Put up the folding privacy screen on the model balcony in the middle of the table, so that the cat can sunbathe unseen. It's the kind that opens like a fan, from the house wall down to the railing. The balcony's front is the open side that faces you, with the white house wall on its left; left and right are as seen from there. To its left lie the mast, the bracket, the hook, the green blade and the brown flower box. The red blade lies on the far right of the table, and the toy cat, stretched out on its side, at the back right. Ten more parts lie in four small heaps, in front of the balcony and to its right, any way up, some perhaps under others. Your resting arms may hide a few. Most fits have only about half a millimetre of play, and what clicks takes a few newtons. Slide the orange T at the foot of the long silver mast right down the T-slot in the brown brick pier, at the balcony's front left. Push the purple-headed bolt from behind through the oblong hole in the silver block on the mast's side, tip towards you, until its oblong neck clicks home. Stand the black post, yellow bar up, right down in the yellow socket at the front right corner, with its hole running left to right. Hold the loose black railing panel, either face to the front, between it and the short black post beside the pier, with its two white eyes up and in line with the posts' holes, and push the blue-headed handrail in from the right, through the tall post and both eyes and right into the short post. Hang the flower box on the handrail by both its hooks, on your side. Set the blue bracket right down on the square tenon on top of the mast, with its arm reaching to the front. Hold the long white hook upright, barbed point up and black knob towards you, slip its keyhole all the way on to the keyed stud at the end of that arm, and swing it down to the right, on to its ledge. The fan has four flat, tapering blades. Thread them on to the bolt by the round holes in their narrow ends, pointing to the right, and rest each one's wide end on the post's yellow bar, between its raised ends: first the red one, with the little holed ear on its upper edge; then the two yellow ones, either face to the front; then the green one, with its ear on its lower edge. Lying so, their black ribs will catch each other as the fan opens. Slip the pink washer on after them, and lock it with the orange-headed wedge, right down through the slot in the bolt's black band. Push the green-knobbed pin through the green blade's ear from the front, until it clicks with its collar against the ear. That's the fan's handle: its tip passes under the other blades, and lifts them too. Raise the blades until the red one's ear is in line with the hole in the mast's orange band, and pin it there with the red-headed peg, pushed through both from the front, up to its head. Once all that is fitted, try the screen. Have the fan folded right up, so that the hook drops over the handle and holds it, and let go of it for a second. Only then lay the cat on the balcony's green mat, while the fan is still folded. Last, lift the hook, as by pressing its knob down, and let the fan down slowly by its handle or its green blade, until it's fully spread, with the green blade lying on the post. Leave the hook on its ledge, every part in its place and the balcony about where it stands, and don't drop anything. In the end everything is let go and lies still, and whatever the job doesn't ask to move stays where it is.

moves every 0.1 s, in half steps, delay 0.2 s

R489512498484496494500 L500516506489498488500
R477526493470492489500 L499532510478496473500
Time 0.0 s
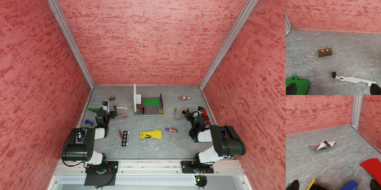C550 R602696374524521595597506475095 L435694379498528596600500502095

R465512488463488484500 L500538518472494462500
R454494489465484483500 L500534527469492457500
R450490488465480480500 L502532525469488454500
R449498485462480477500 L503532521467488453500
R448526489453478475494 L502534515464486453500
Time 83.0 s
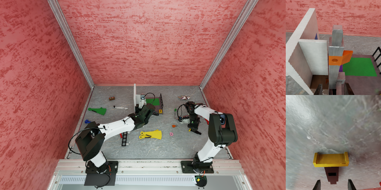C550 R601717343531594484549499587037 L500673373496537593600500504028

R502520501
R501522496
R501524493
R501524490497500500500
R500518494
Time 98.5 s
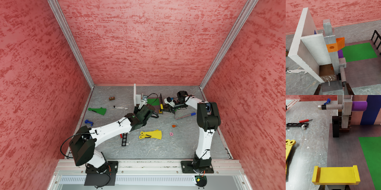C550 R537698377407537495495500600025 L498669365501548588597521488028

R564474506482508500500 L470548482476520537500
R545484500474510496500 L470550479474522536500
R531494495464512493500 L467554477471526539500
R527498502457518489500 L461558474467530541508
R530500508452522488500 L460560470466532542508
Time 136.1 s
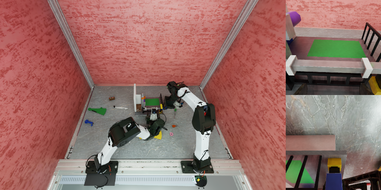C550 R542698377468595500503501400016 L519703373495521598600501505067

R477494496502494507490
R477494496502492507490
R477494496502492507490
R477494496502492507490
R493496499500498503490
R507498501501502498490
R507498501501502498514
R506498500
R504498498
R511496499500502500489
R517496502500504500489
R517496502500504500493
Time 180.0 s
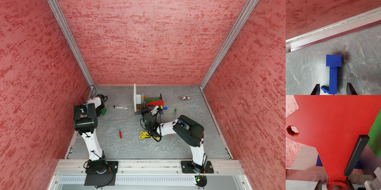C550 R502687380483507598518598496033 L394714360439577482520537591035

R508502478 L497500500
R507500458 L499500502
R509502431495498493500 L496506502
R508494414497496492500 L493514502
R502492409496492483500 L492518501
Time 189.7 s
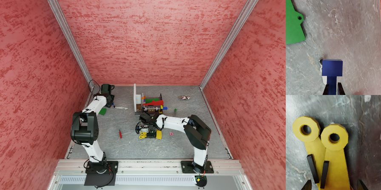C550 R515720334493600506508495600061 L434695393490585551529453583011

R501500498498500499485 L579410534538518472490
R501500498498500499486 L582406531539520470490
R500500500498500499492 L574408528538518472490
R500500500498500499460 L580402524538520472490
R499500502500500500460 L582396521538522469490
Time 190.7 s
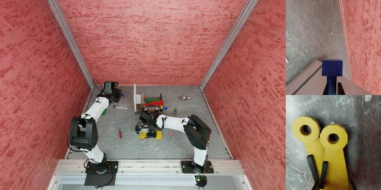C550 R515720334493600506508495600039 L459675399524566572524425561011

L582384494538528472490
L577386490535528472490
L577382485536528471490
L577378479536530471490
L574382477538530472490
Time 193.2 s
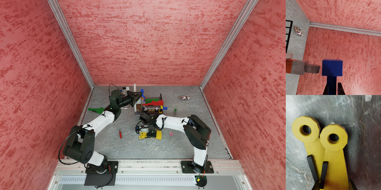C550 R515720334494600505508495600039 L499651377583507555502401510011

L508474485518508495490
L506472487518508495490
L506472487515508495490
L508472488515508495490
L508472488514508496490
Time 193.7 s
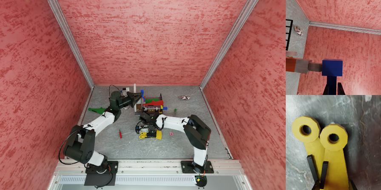C550 R515720334494600505508495600039 L499652376584506554501400509011

L506472490514508496490
L506472490514508496490
L506472490514508496490
L504476493511504496490
L503484497507502498490
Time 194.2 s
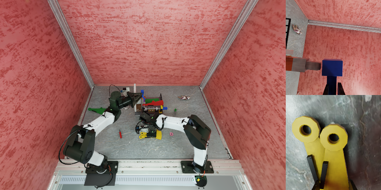C550 R515720334494600505508495600039 L499651376585504553501400507011

L501490498
L500494500
L500496500
L500496500
hold
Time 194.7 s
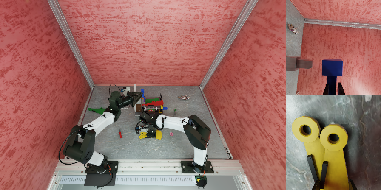C550 R515720334493600505508495600039 L500649375586501551499400503011

hold
L500496500
hold
hold
L499496502
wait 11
L506498500503498500490
L511496499
L514496499503496500490
L507500501
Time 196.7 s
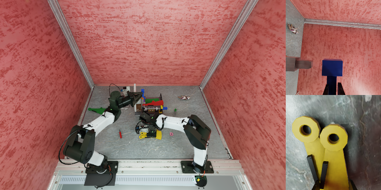C550 R515720334493600505508495600039 L500649375586501552500400503011

L497506503504496501490
L490506505
L489512504
L489516504
L486518504
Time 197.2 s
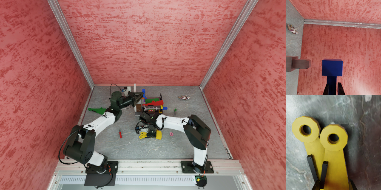C550 R515720334493600505508495600039 L502649375585501552500400502011

L489520504
L490522502
L494524500
L494524500
L494526500
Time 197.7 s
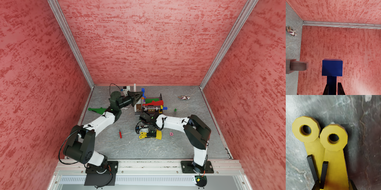C550 R515720334493600505508495600039 L500648375585500553500400500011

L494526500
L496522502
L497512503
L500508503
L502508501
L502510501
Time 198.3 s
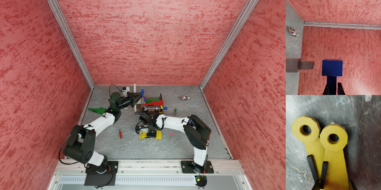C550 R515720334493600505508495600039 L500650375585500553500400500011

L502510501
L502506501
hold
hold
hold
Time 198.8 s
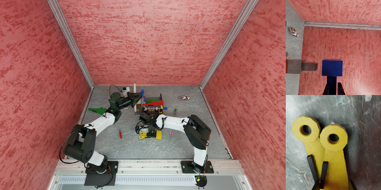C550 R515720334493600505508495600039 L500651376585500553500400500011

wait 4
L501500498
L504502498
L504502498
L504504498
L504504498
L504504498
L504506498
L503506500
L500506500
L500504500
hold
L500500500
hold
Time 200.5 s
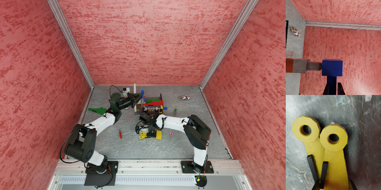C550 R515720334493600505508495600039 L500652376585501553500400501011

L502500501
L502502501
hold
L500502500
hold
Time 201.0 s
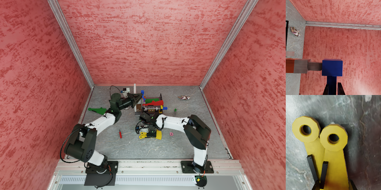C550 R515720334493600505508495600039 L500653376585501553500400501011

L500502500
hold
L502504501
L502506501
L500504500
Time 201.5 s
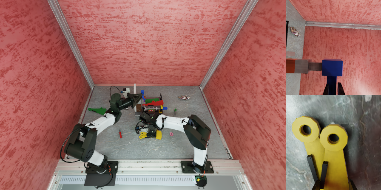C550 R515720334493600505508495600039 L500653376585500553500400500011

hold
L501504498500500503490
L503508497
L500510500
L496512502
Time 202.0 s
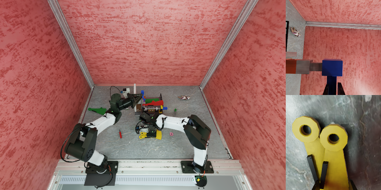C550 R515720334493600505508495600039 L500653376585500553500400500011

L497514503
L497516503
L500518500499502502490
L500510500
hold
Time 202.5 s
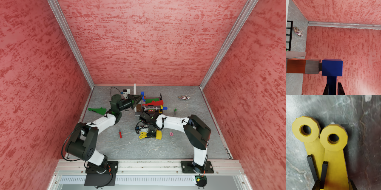C550 R515720334493600505508495600039 L500657376585502553502400501011

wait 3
R504500495497500497490 L501496498
R509500492497500495490 L503492497501500498490
R507472495498496496490 L503492497501500498514
R505442497500494497490 L501492498
R512416505503484500490 L500492500501500498512
R519400514506476505490 L501492498
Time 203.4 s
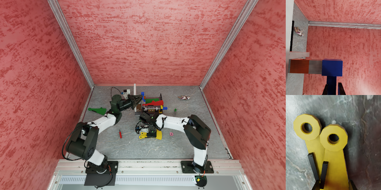C550 R515719333495600504508496600039 L500657375585502553502400501018

R519416511506480505490 L501492498
R543440506503478503490 L503492497
R561466500501474498490 L501494496500502500500
R585482497498472496490 L502494494
R572484494498476496490 L502494494
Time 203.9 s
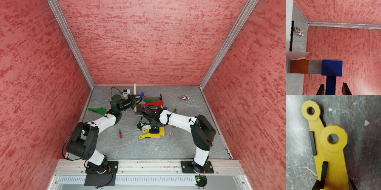C550 R521710337496600504497495600039 L500657375585502553502400501024

R568484493498472499490 L489496488
R568482493500468500490 L476498482
R580484490498466499490 L466498475
R584484489499464502490 L459490474
R584486483497460500490 L459484477
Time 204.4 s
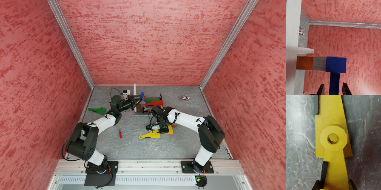C550 R536711337500600501485499599039 L499658374585503552502400502024

R583490477497460500490 L463486476503500500500
R579494473496458502490 L475490480
R579498468497458503490 L486492485
R574500467496460505490 L495494490
R567506468500466506490 L495498493
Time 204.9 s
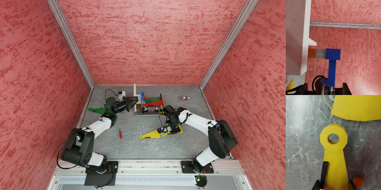C550 R555711335503600498468503595039 L492657371585502553502400500024

R558510473502472507490 L494498495
R548512475503476508490 L494498495
R525504487505482507490 L495498496
R507510492503486508490 L498500496
R497516492502488507490
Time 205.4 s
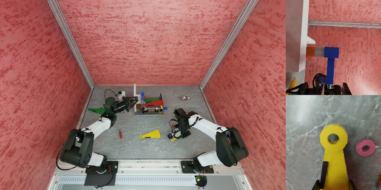C550 R570715329503600495455506589039 L492656370585501553502400500024

R496522489500492506490
R496520489499494504490
R497518492
R495514493
R495514490
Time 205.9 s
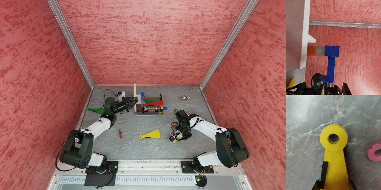C550 R571718328503600495451505587039 L491657370585502553502400501024

R495514490497498503490
R496516486
R495512488
R496506489
R496506489
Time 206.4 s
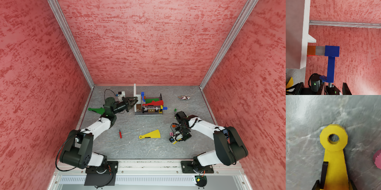C550 R571721327503600495451506587039 L491657370585502553502400501024

R496506489
R496506489
R496504489
R496504489
R496504489
R496504489
R496504489
R495504488
R496504489497500503514
R496504489497500503512
R496504489497500503511
R494500492
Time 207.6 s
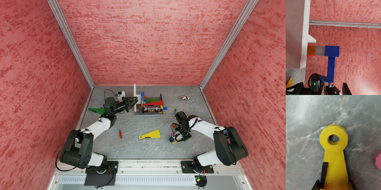C550 R571722327503600495450506587044 L491657370585502553502400501024

R494498498
R496496499
R501496490494500500500
R506496481491500498500
R496468486494502500500
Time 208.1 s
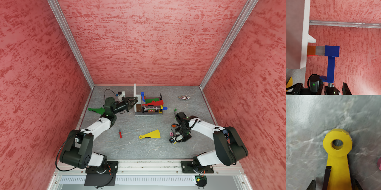C550 R571722326501600494450506587050 L491657370585502553502400501024

R486438495499504504500
R464422493504506514500
R447418485504506522500
R438426462503500527500
R433432452502496528500
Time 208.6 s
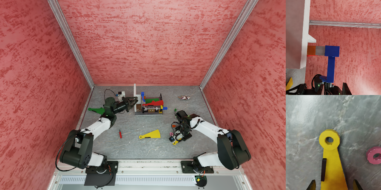C550 R567714325496600496451502587050 L491657370585502553502400501024

R451450465503498521500
R472466481501502514500
R488482495498504506500
R494488500
R495488503
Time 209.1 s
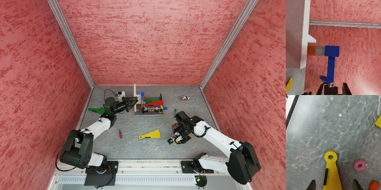C550 R559707319484599496449495586050 L491657370585502553502400501024

R493488505
R495490506
R497494503
hold
hold
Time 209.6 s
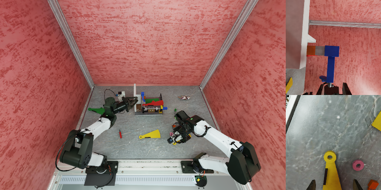C550 R559705320483599497450494586050 L491656370585502553502400501024

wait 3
R498518506503498503500
R495536512506496505500
R499558504505496507500
R501570496502494507500
R500552497503496505500
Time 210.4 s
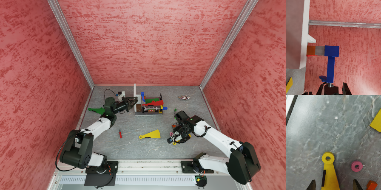C550 R558707320482598497450493586050 L491656370585502553502400501024

R498542499502496504500
R497538497
R501542490497496500500
R502532491
R501520498
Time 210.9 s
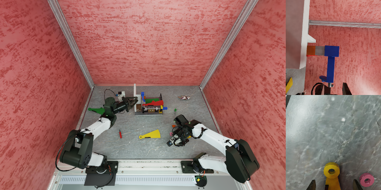C550 R558716318481598496449493586050 L491656370585502553502400501024

R501512498
R503512497
R504512495
R503512497
R501510498502498501500
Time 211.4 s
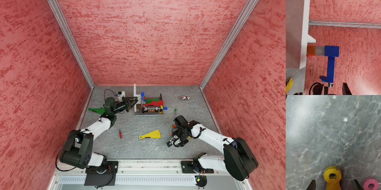C550 R558718318480598496449493586050 L491656370585502553502400501024

R499512502
R499516502
R499514502
R498516499
R500516497500498500500
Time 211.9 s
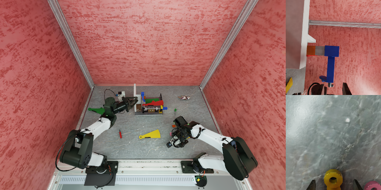C550 R558720318480598496448493585050 L491656370585502553502400501024

R501516496
R501514496
R500512497498500499500
R500508497
R500506497
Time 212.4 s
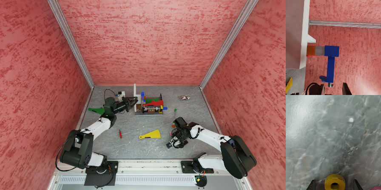C550 R558722318480598496448493585050 L491656370585502553502400501024

R500504497
R500504497
R500504497500498500483
R500504497500498500483
R500504497500500500491
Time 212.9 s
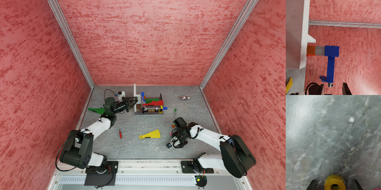C550 R558723318480598495448494585046 L491656370585502553502400501024

R501504496
R501502496
R501502496
R501502496498498499467
R501502496498498499467
R500502500500500500475
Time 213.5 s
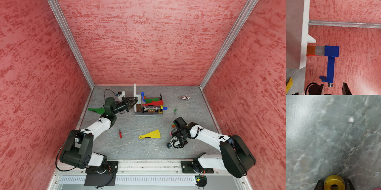C550 R558723318480598495448494585030 L491656370585502553502400501024

R499502502501500498475
R499502502501500498475
hold
hold
hold
hold
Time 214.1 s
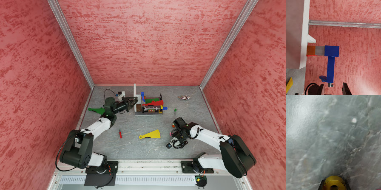C550 R558723317481598495447494585026 L491656370585502553502400501024

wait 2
R507476504501500496490
R513450506505502491490
R500426540521496494490
R485408575540492497490
R475432592548490494490
R471462594549488490490
R482482572538492490490
R474480581542494491490
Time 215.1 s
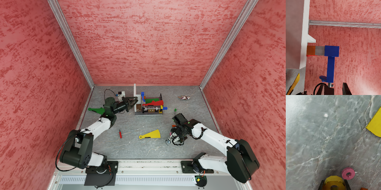C550 R555713326482598511442481579026 L491656370585502553502400501024

R465472595552496495490
R449464604559494496490
R444456610562496499490
R459458589550500501490
R459458584551504502490
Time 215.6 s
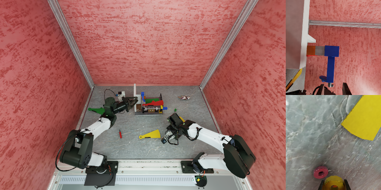C550 R549713336485595529436469570026 L491656370585502553502400501024

R456460578551504502490
R442454579556504506490
R437446581559506509490
R456448568547508510490
R453436566551512515490
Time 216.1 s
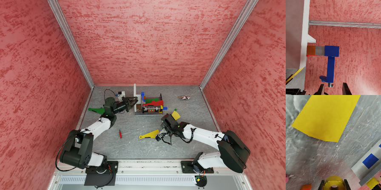C550 R539710346483585550433452558026 L491656370585502553502400501024

R448428563554512518490
R436418558558514522490
R433412556561516524490
R437402551562520530490
R441394544562522533490
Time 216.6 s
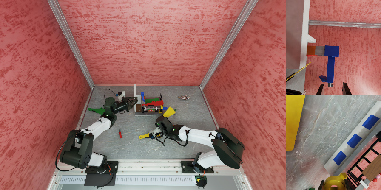C550 R526703353477566572437434540026 L491656370585502553502400501024

R447390533559524538490
R451386523557526541490
R455384512554526547490
R459382504552528553490
R467398508546526556490
